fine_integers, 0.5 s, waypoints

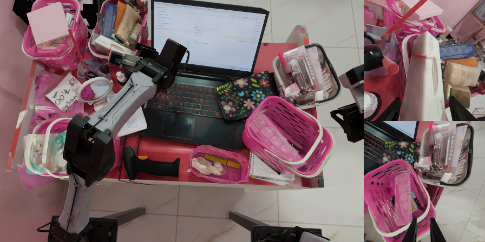R 327 -362 269, 44 21 -87, 41 -91 -1, 19. L 539 192 140, 59 70 -41, 78 -35 51, 65. Camera 125 -13 860, 28 4 -96, 4 -100 -3
32709,-36238,26915,-28687,-6095,-7413,1872,53906,19249,14015,-18668,-16904,-16178,6513

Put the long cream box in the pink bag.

32708,-36235,26903,-28676,-6131,-7408,1940,53956,19221,13742,-18825,-16841,-16052,5346
